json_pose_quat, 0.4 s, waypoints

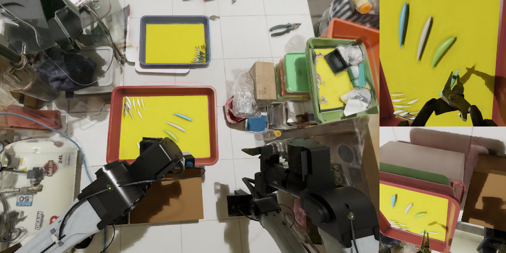R 178 -222 401, 23 42 -88, -97 -1 -26, 92. L 242 44 386, 37 -11 -92, -92 10 -38, 61. Camera 218 -35 912, 17 -4 -98, -5 -100 3
{"right": {"position": [0.178, -0.222, 0.401], "rotation": [0.239, -0.709, 0.661, 0.059], "gripper": 0.092}, "left": {"position": [0.242, 0.044, 0.386], "rotation": [0.105, -0.650, 0.734, -0.166], "gripper": 0.061}}

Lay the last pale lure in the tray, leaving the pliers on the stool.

{"right": {"position": [0.177, -0.222, 0.401], "rotation": [0.239, -0.709, 0.661, 0.060]}, "left": {"position": [0.239, 0.047, 0.356], "rotation": [0.098, -0.646, 0.743, -0.147], "gripper": 0.056}}
